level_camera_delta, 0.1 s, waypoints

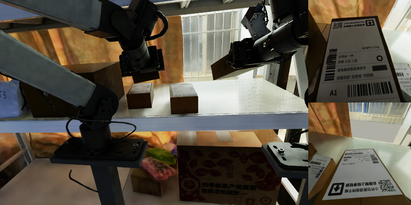R 251 88 529, -15 38 91, 99 1 16, 82. L -39 102 581, 7 53 85, 100 -8 -3, 82. Camera 236, -3 35 94, 100 9 0

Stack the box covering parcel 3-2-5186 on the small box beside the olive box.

R500500500499500500459 L481523524497506508459
